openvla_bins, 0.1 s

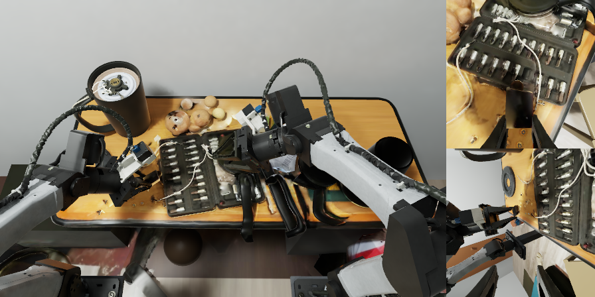R 0 24 728, -84 27 47, 54 44 72, 43. L -193 82 806, 57 11 81, 53 70 -47, 27. Camera 826, 0 -49 -87

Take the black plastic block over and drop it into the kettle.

128 128 128 128 128 128 118 141 124 123 131 143 137 54
